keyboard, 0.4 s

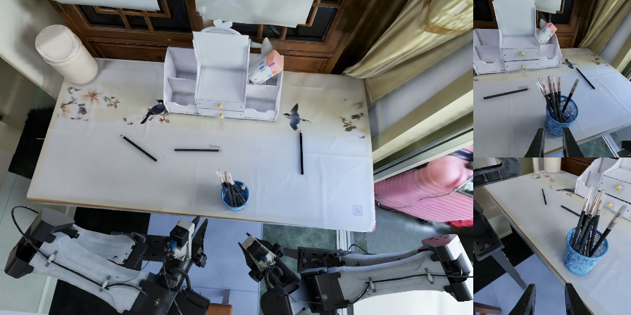R 27 718 -7, -64 42 64, 71 -1 71, 30. L -85 651 38, 41 29 87, 91 -13 -39, 20. Camera 885, 0 95 30, 100 0 0

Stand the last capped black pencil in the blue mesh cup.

R> x1 L> x1
